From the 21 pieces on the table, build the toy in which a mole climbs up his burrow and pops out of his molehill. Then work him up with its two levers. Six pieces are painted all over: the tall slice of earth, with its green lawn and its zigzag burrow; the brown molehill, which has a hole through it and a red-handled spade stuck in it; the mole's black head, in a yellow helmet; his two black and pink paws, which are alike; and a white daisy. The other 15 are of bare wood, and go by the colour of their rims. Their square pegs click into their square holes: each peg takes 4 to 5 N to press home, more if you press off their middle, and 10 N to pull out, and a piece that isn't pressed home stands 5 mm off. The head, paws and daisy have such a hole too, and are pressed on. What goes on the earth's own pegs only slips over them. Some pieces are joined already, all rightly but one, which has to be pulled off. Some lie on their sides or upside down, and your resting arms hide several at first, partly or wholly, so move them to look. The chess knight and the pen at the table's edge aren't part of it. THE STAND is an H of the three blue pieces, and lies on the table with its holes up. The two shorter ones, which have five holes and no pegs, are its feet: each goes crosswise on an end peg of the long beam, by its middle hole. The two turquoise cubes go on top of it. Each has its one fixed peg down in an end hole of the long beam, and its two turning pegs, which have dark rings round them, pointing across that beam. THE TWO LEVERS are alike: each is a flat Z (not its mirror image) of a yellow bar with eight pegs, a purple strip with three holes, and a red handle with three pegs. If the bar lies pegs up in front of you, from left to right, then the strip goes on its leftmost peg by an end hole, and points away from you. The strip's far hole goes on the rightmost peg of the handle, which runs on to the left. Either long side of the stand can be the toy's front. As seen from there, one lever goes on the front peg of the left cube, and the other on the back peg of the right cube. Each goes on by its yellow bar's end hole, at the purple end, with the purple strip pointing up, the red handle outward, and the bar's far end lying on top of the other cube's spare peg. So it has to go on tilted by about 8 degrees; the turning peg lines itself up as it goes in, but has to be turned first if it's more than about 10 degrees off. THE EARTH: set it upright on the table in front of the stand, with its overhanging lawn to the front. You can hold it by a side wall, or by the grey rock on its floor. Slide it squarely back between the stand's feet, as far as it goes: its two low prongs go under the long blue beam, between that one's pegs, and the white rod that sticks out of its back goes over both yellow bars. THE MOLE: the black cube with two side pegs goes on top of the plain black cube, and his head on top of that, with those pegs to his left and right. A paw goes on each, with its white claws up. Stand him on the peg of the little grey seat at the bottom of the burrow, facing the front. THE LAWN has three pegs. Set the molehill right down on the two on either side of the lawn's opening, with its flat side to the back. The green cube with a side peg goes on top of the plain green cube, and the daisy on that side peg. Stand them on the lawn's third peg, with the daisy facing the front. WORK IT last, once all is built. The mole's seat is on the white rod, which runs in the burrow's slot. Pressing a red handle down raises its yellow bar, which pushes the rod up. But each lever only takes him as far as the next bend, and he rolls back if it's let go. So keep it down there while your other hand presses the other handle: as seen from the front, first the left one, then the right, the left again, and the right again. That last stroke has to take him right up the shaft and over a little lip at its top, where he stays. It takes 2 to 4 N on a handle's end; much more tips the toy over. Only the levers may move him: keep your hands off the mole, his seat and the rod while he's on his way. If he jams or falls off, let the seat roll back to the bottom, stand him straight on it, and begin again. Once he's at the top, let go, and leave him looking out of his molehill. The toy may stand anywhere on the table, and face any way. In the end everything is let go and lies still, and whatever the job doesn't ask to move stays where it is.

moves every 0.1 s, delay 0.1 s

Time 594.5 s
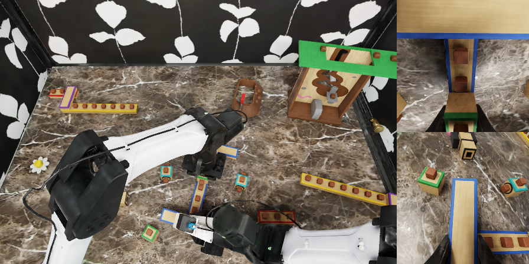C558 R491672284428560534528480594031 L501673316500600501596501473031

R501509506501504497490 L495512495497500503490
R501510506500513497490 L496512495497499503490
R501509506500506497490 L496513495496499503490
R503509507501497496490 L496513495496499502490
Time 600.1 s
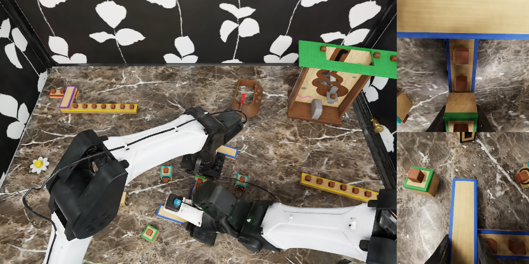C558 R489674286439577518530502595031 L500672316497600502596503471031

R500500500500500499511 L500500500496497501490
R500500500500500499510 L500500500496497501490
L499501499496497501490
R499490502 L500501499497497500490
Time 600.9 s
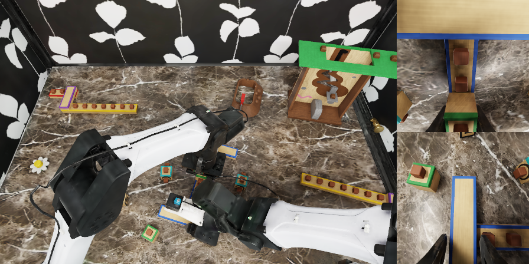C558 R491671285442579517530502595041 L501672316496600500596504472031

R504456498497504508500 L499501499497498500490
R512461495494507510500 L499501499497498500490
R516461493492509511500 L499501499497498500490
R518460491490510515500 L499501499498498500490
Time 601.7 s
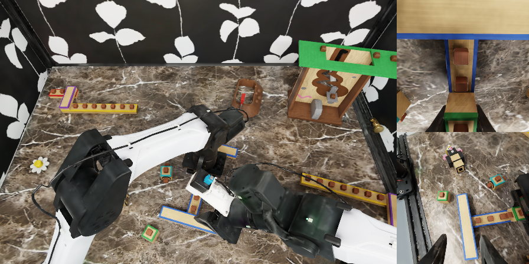C558 R499644284430568521544518588041 L501672316497600500596503473031

R520469490483511519500 L498468498498499498490
R519467490483511521500 L498453498499499495490
R516472491483509522500 L498446497500498487490
R514476492482508522500 L498443499502497480490
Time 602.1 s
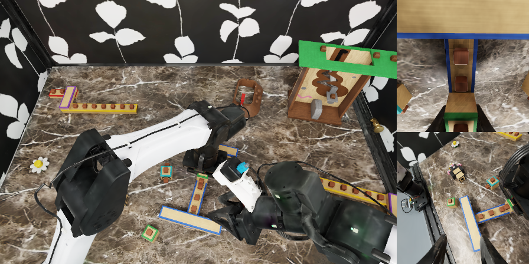C558 R507634282421557523550537578041 L501669315497600496596502474031

R512478494482507522500 L497441500504496474490
R510479495482506523500 L500441501506496470490
R507480497483505524500 L505447502508497468490
R505481500484504525500 L508451501508498467490
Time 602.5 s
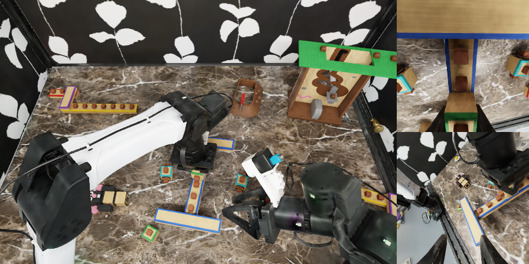C558 R513629282415546524550560563041 L498659313514599495597485480031

R502480503485503526500 L509453501508498466490
R501480505486502527500 L510452502509497465490
R500480507487500528500 L510450503510497464490
R499480509489499529500 L511448502511497463490
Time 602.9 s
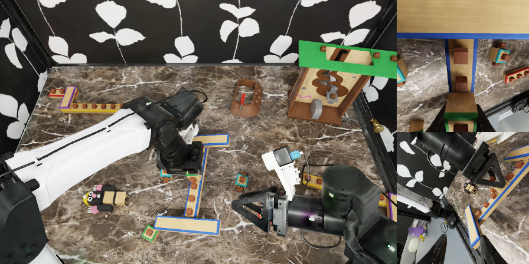C558 R516628284409532526541579545041 L495653310537593496592463486031

R497480511490498528500 L511448502511497463490
R495479512492496526500 L510448501511497463490
R494477513494495524500 L510447501512497463490
R494475514497495523500 L509446501512498463490
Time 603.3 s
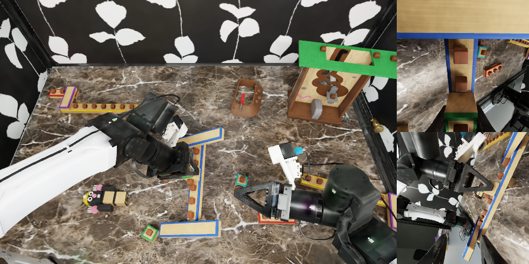C558 R517629289405517525524593527041 L494648307559581500580441492031

R494473514499494521500 L509444501513498462490
R495472515500494520500 L508442501514498462490
R494470515502494518500 L507441500515498462490
R494469513503494516500 L506439499515498462490
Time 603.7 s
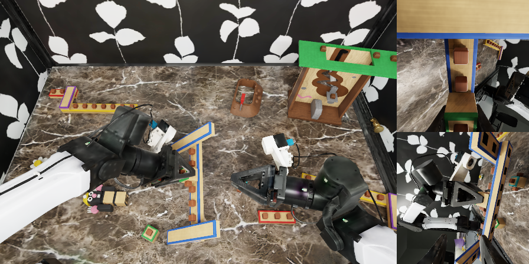C558 R515630297403507523509599512041 L492644304577563506563423498031

R488467508507495513500 L506437500516498462490
R485466506509496510500 L505437500517499465490
R486469503511497508500 L505440502517500471490
R489476502510498506500 L504440502518500473490
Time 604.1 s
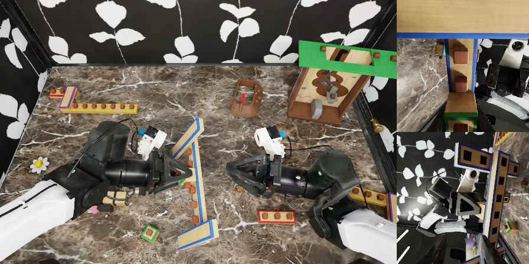C558 R512626300402499519500600507041 L492639302590542512542409502031

R492483502508500505500 L502442501518500474490
R494485502508500504500 L500447499518500476490
R495485502508501504500 L499447498518500478490
R497485502508501504500 L499446498518500479490
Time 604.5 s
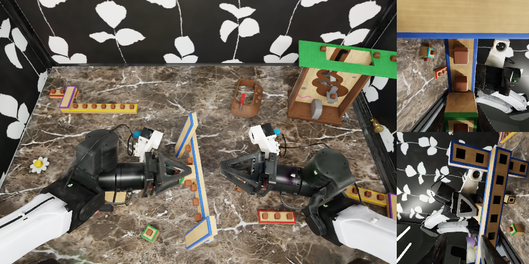C558 R509625300402497517499600508041 L492635302595528516528404503031

R498485502508501504500 L499447498519500481490
R499485502508500504500 L498449498518500482490
R499486501508500503500 L497451498518500483490
R499486501508500503500 L497454497518500485490
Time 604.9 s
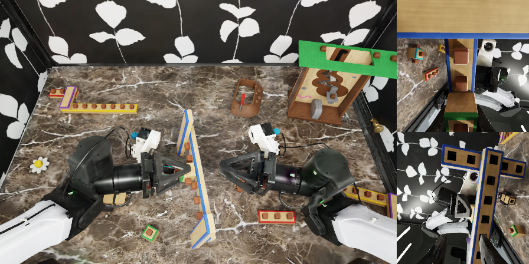C558 R509625301402497518498600509041 L492632301597518518518402503031

R499486501508500503500 L497456497518500487490
R499486501508500503500 L497459498518500489490
R499486501508500503500 L497461498517501490490
R499487501507500503500 L497463498517501491490
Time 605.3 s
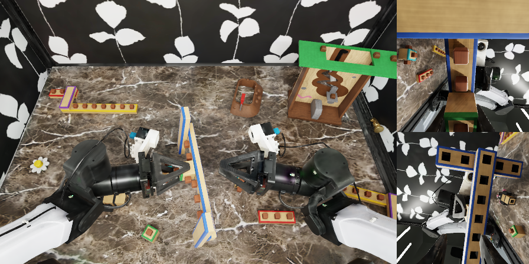C558 R509624301402497518498600509041 L492629301597513519513401502031

R499487500507500503500 L497465497517501492490
R499488500507500503500 L497466497516500492490
R499489500506500503500 L497467497516500493490
R499490500506500503500 L497467497516500493490
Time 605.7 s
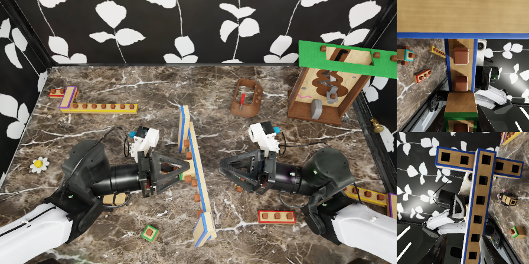C558 R509624301402496518498599510041 L492628301597512519512401501031

R499490500506500502500 L497467498516500493490
R499491500505500502500 L497467498516500493490
R499491500505500502500 L497467498516500493490
R499492500505500502500 L497467498516500493490
R499492500505500502500 L497467498516500493490
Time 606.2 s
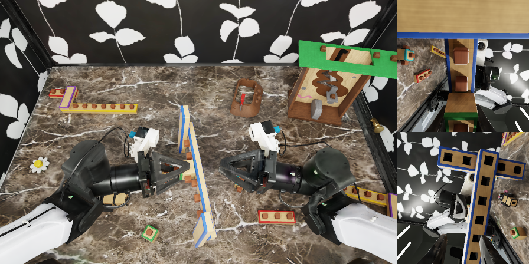C558 R509623301402496518497599511041 L492628301597511519511401501031

R499492500505500502500 L498469498515500493490
R499491500505500502500 L498476499513501494490
R499492500505500502500 L500485500509501496490
R499492500505500502500 L500491500506500498490
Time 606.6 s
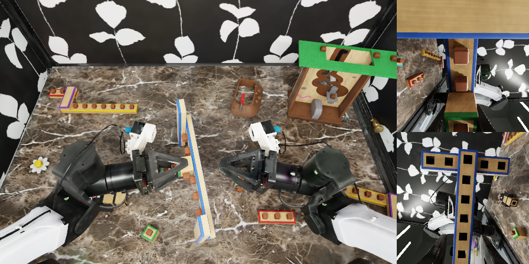C558 R509623301402495518497599511041 L492622301598505520507401492031

R499493500504500502500 L500493500505500499490
R499494500504500502500 L500494500504500499490
R499494500504500501500 L500494500504500499490
R499494500504500501500 L500494500504500499490
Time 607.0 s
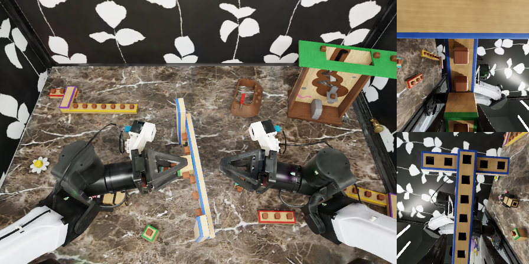C558 R509622301402495518497599512041 L492622301598504520506401491031

R500494500503500501500 L500494500504500499490
R500495499503500501500 L500494500504500499490
R500495499503500501500 L500494500504500499490
R500495499503500501500 L500495500503500499490
R500495499503500501500 L500495500503500499490
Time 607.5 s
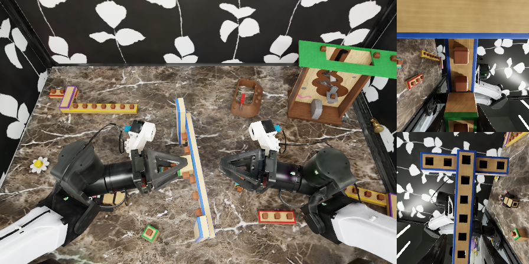C558 R509622301402494518497599512041 L492621301598504520506401489031

R500495499503500501500 L500496501
R500495499503500501500 L500497501
R500495499503500501500 L500498501
R500495499503500501500 L500498501
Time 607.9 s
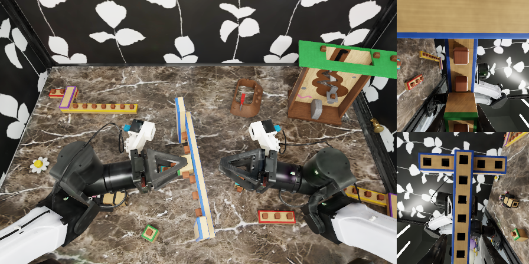C558 R509622301402494518497599513041 L492621301598503520506401488031

R500496500
R500497500
hold
hold
